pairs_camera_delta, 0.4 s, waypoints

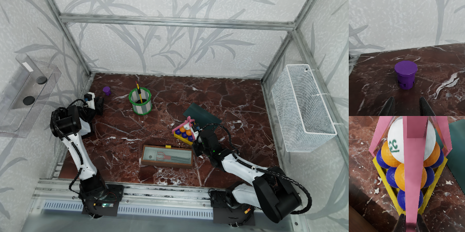R 107 128 987, -36 -17 92, 87 -42 26, 10. L -437 -99 1140, 29 -77 57, 96 25 -14, 30. Camera 972, 0 -51 -86

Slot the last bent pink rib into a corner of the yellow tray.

R: position x=-5 y=-9 z=+7 rotation rx=+0.6 ry=+0.3 rz=+0.4 grip=-10 | L: position x=+0 y=+0 z=+0 rotation rx=+0.1 ry=+0.0 rz=+0.1 grip=-1
